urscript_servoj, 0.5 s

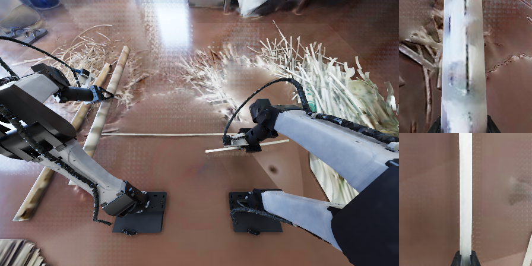R joints 1 85 50 -57 -11 -94, 220 -193 63, -5 19 -98, 99 10 -3, 9. L joints 37 132 112 -46 36 21, 482 473 106, 61 -27 -75, 3 -93 36, 40. Camera 56 -6 557, 43 0 -90, 0 -100 0
servoj([0.0201, 1.4872, 0.8658, -0.9954, -0.1856, -1.6464]) # right
rq_move(230) # right
servoj([0.6424, 2.2980, 1.9463, -0.8040, 0.6218, 0.3625]) # left
rq_move(146) # left

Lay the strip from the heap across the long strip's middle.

servoj([0.2628, 1.5248, 0.9341, -0.8900, -0.1648, -1.0225]) # right
rq_move(255) # right
rq_move(255) # left
